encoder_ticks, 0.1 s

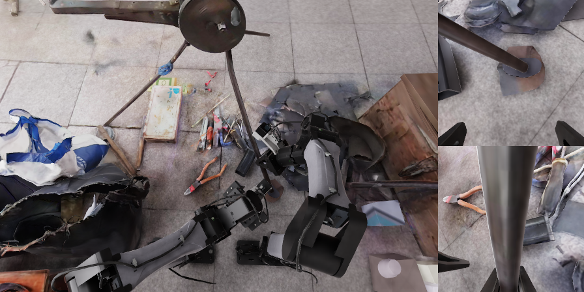R joints -16 89 62 -65 -36 -62, 272 -103 106, 13 59 -79, 73 -60 -32, 17. L joints -59 54 22 -16 -6 -9, 156 -80 62, 44 -50 -75, -75 -66 0, 92. Camera 19 24 823, 39 1 -92, 3 -100 0
1869,3062,2751,1313,1634,1343,17,1374,2668,2298,1867,1976,1951,92

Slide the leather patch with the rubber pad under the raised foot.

1875,3094,2718,1358,1672,1319,0,1377,2661,2283,1849,1977,1955,92
